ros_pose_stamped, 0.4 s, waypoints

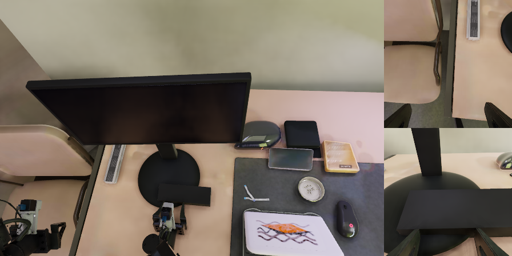R 369 -34 28, 97 -6 -22, -6 -100 -1, 67. L 256 311 182, 60 4 -80, 6 -100 0, 90. Camera 142 -205 985, 49 11 -86, 7 -99 -9
right_pose: {position: {x: 0.3693, y: -0.0337, z: 0.0276}, orientation: {x: 0.780, y: -0.025, z: 0.625, w: 0.016}}
right_gripper: {position: 0.0670}
left_pose: {position: {x: 0.2556, y: 0.3113, z: 0.1820}, orientation: {x: -0.947, y: -0.027, z: -0.319, w: 0.009}}
left_gripper: {position: 0.0900}

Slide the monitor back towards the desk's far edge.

right_pose: {position: {x: 0.3988, y: -0.0306, z: 0.0389}, orientation: {x: 0.773, y: -0.030, z: 0.633, w: 0.002}}
right_gripper: {position: 0.0676}
left_pose: {position: {x: 0.2555, y: 0.3112, z: 0.1819}, orientation: {x: -0.947, y: -0.027, z: -0.319, w: 0.009}}
left_gripper: {position: 0.0898}
